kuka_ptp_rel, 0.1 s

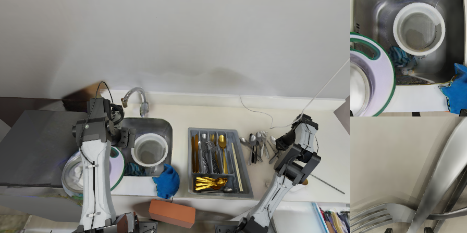R joints -36 146 133 -71 0 116, 423 -529 29, 10 -6 -99, -47 88 -10, 29. L joints 13 78 98 -85 6 12, 274 277 293, 43 -1 -90, 0 -100 1, 92. Camera -69 72 877, 63 0 -78, 3 -100 3

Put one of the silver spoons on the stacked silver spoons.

R: PTP_REL {A1 -0.04, A2 -0.12, A3 -0.27, A4 0.14, A5 0.01, A6 -0.04}
R: GRIP(28.9)
